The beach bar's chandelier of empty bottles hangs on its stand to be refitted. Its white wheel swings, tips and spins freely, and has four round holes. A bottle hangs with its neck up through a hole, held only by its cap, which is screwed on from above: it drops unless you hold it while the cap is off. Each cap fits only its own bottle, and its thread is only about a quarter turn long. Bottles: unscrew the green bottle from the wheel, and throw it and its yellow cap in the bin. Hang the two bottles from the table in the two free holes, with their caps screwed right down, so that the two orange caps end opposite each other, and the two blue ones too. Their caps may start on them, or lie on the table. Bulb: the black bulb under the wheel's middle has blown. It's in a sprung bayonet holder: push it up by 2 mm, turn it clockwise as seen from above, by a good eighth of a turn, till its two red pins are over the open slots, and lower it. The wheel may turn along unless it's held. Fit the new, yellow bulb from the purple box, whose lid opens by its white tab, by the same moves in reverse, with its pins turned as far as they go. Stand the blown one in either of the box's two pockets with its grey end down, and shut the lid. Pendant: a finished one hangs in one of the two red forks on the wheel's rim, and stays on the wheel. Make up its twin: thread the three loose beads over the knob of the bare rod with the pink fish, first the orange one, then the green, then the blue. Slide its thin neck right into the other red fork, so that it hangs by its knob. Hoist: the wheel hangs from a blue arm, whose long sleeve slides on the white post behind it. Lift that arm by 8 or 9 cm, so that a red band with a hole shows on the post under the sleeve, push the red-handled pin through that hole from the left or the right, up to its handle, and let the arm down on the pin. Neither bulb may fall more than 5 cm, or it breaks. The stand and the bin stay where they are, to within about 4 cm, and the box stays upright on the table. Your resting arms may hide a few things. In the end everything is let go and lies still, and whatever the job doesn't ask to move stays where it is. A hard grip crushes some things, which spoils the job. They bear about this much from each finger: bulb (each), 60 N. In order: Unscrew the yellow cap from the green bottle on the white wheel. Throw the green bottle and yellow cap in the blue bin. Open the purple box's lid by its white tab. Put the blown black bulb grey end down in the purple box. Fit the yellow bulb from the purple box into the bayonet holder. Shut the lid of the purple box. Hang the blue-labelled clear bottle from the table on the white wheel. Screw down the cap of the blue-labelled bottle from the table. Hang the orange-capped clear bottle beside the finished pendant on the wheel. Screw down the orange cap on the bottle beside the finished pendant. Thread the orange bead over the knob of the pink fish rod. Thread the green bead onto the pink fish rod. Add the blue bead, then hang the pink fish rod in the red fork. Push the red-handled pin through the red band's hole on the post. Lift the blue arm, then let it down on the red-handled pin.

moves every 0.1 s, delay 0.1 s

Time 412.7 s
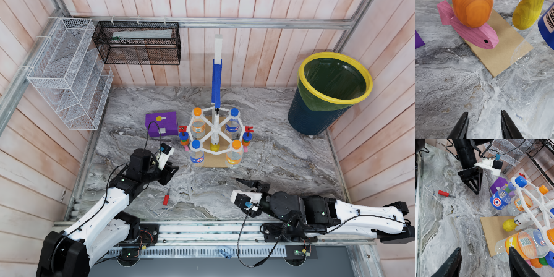C560 R522679309424539551526447581049 L468713340555565553579480442033

L485510477481477514500
L482511475483477514500
L481511474484478515500
L482508482489482512500
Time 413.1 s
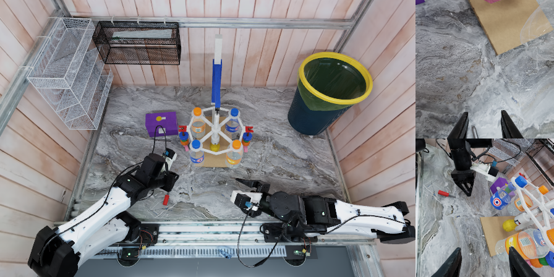C560 R522679309424539551526447581049 L468718331537580546589482459033

L482506485491484511500
L484504487493485510500
L486503487493487510500
L488502488494489509500
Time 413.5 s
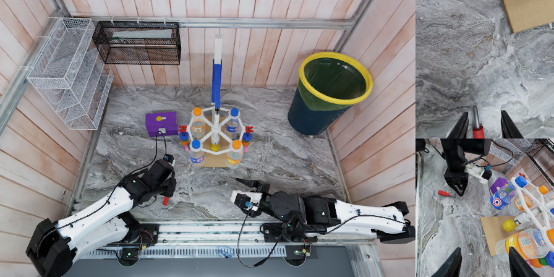C560 R522679309424539551526447581049 L465722325523588541595488471033

L489498493497491507500
L490498494498492506500
L491497495498493506500
L492497495498494506500
